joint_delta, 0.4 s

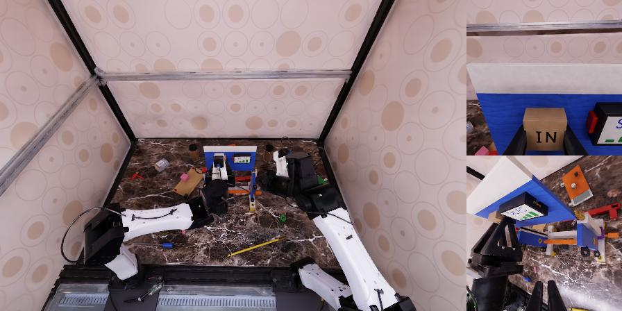R joints 20 59 70 -51 -20 37, 253 -149 309, 56 58 -59, 10 -75 -65, 4. L joints -63 96 63 33 -64 1, 336 -11 299, 100 2 -1, 2 -100 -1, 36. Camera -121 -72 885, 64 2 -77, 2 -100 -1

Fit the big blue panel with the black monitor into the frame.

R500500500500500500499 L499511486536496505464
